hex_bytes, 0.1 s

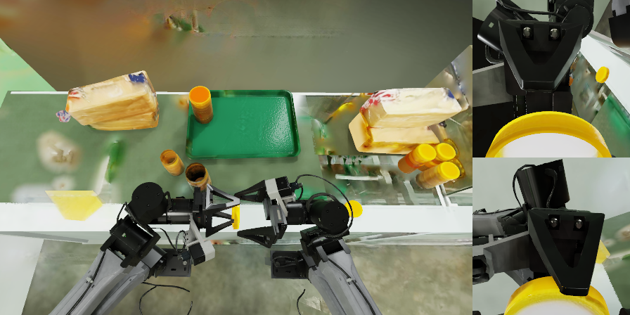R 21 541 91, -100 -8 -4, -6 35 94, 90. L 1 552 96, 100 9 1, -8 92 -39, 69. Camera 813, 2 92 39, 100 -2 0

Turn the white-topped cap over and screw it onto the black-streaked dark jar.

8068048038057F97FE0308008008007F27F97FFB25
